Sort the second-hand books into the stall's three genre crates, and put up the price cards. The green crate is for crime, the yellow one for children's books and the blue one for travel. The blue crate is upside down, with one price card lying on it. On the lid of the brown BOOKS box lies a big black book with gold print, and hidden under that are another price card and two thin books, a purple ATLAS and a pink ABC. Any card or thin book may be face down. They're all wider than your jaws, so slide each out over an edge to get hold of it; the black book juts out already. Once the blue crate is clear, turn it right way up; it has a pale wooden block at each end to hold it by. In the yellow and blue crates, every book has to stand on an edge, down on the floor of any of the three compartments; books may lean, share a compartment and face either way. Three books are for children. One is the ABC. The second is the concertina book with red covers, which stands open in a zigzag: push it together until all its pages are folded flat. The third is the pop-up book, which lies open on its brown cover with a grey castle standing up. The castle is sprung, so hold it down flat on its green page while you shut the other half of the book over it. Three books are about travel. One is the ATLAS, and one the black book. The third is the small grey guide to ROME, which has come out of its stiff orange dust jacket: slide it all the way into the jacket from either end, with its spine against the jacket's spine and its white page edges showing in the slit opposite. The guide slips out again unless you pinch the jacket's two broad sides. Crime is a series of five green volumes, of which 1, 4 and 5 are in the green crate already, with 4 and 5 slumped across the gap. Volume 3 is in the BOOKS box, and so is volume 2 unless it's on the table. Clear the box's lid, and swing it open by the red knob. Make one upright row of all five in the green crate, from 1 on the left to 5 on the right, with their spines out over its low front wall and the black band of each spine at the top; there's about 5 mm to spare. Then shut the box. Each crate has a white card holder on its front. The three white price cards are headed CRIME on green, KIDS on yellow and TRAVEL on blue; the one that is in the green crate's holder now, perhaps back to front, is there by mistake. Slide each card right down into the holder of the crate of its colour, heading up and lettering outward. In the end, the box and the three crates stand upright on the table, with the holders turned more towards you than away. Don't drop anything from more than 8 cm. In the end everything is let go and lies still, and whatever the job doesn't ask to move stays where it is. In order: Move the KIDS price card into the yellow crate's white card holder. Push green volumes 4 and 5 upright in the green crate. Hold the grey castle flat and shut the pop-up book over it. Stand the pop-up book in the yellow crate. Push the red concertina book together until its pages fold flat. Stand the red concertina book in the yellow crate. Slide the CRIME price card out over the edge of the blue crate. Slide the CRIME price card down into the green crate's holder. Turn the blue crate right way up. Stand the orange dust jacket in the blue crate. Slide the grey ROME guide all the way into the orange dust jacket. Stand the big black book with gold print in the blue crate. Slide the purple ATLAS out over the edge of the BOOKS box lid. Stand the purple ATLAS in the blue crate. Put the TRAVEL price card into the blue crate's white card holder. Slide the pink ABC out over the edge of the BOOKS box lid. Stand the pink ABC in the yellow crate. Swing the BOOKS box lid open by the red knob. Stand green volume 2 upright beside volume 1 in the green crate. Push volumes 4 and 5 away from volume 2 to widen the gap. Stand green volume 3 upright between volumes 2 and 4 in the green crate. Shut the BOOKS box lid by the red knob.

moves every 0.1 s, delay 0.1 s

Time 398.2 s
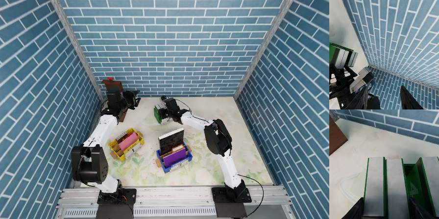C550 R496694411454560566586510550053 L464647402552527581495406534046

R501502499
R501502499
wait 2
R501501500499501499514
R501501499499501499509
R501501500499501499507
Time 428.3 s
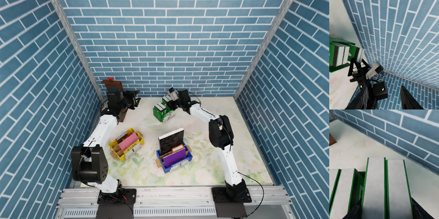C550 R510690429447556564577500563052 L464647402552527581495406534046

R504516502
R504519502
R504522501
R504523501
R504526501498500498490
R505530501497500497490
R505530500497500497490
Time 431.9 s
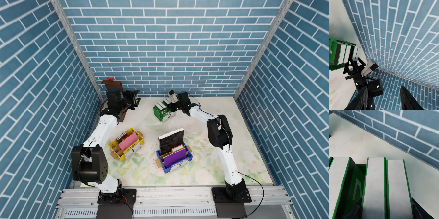C550 R511697430448557564577499563052 L464647402552527581495406534046

hold
R499499500500500500514
R499499500500500500509
R499499500500500500508
R497496503
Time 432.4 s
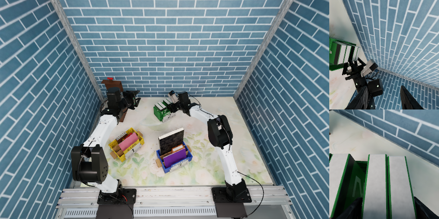C550 R512698429449559563577500563062 L464647402552527581495406534046

R496496503503500501500
R496496503503500501500
R496496503503500501500
R500492498
R505488492
R512483484
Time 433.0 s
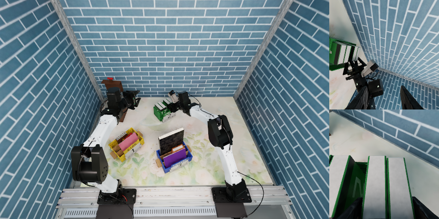C550 R512697429449558563577500563061 L464647402552527581495406534046

R516477479
R516476482
R514479486
R508489492
R503501495
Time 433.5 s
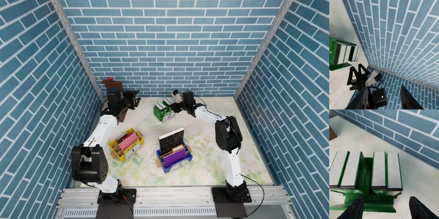C550 R517688422449556565578498563061 L464647402552527581495406534046

R501508497
R500509498
R500508498
R500507498
R500507498
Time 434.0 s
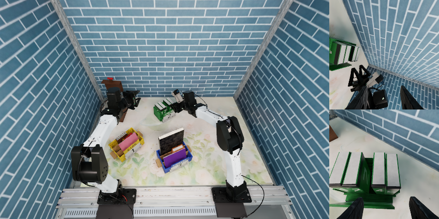C550 R518687421449556565578498563061 L464647402552527581495406534046

R500506499
R500504500
R500503500
R500504500
R500503500
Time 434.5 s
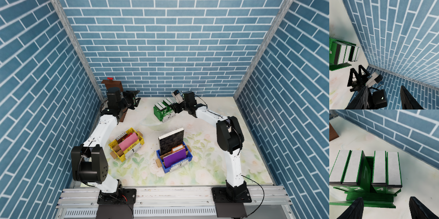C550 R518688421448556564577499563061 L464647402552527581495406534046

R500503500
R500503500
R500503500
R500502500
R500502500
R500502500
R500502500
R500502500 L493505503501500507500
R500502500 L484510507503500513500
R500502501 L466522514505502528500
R500502500 L451531520508503540500
R500502500 L439541520508507552500
L433547517508511560500
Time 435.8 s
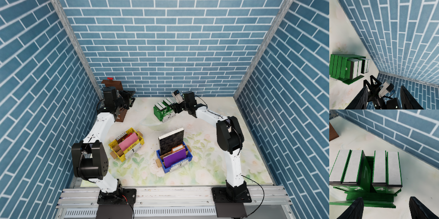C550 R518688421448556564577499563061 L453653406545535583519406529046

R500502500 L430549512506516564500
R500502500 L429549509504520565500
R500502500 L429549505502524565500
L429549502499527564500
R500502500 L433547499497528559500
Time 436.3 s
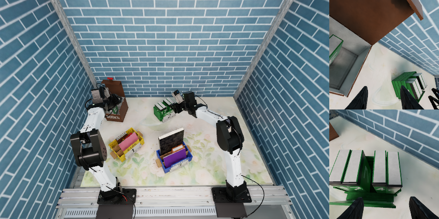C550 R518688421448556564577499563061 L423670412524556579581443516046

L437544498495528554500
L454536499495523541500
L470528502495518530500
L487517502496512518500
L495509502498508510500
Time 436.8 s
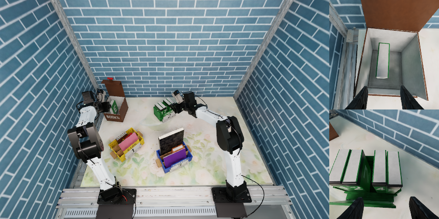C550 R518688421448557564577499563061 L401685412509569572600493494046

L500503501499505505500
L501502501499503502500
L501502501
L501502501
L501503501
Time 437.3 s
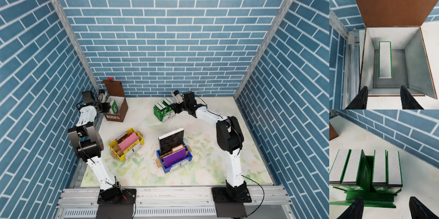C550 R518689421448557564577499563061 L400685412508570571599500489046

L501504500
L501504500
L501502500
hold
hold
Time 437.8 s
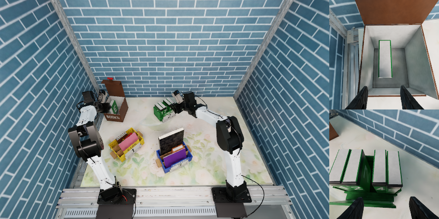C550 R518689421448557564577499563061 L400686412509571570599499488046

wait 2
L503504506
L505510513
L505516518
L506519522
L505517521
L502513521
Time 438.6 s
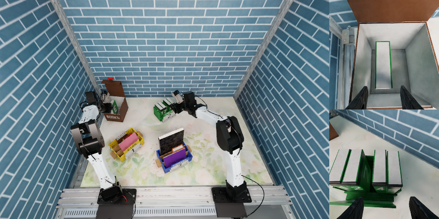C550 R518689421448557564577499563061 L402692416510572569599499487046

L499505515503498501500
L498499510503498501500
L498496506503498501460
L499496505502499500460
L499497504502499500474
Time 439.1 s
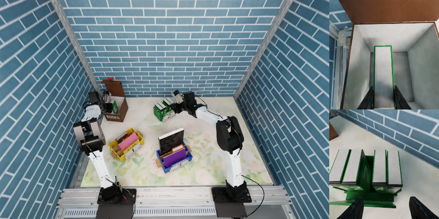C550 R518689421448557564577499563061 L402695420510572569599499487026

L500496504502499500475
L500497503502499500475
L500497503502499500475
L500497503
L500497503
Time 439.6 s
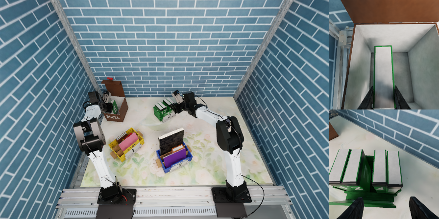C550 R518689421448557564577499563061 L402695420509572569599499488026

L500489501
L500481499
L499470498
L499460496
L499454495
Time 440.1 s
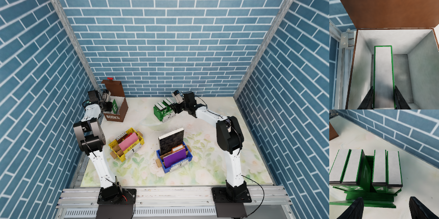C550 R518689421448557564577499563061 L401692421509571570599499488026

L500454491
L500453488
L501452487
L501455486
L502458486
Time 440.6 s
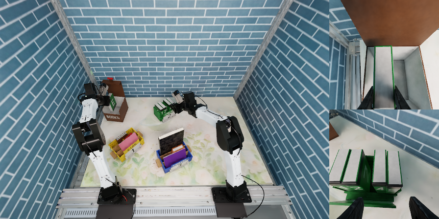C550 R518689421448557564577499563061 L401679422509570571599500488026

L502471487
L502480488
L501487489
L501489490
L501487492
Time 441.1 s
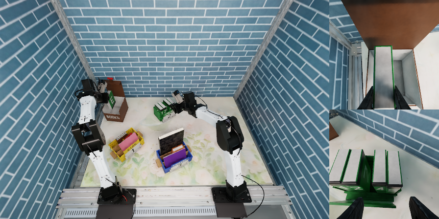C550 R518689421448557564577499563061 L402673421509571570599499488026

L501486493
L500485494
L500485495
L500484496
L499486498503500501490
